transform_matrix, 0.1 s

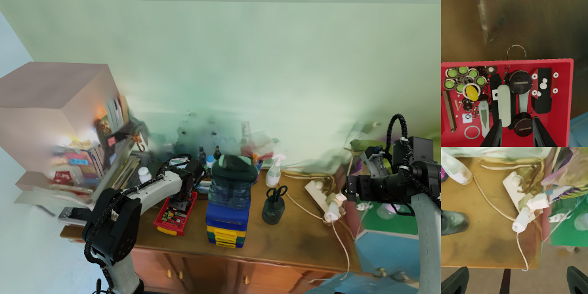R 275 -360 301, 46 -2 -89, -1 -100 1, 94. L 343 228 63, 24 27 -93, 96 -22 18, 30. Camera -88 29 831, 70 5 -71, 7 -100 0
right matrix: 0.885 -0.015 0.464 0.275 -0.007 -1.000 -0.019 -0.360 0.465 0.014 -0.885 0.301; gripper: 0.094
left matrix: 0.157 0.958 0.240 0.343 0.938 -0.221 0.268 0.228 0.310 0.183 -0.933 0.063; gripper: 0.030

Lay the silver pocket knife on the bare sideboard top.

left matrix: 0.144 0.963 0.227 0.341 0.930 -0.210 0.302 0.231 0.339 0.168 -0.926 0.051
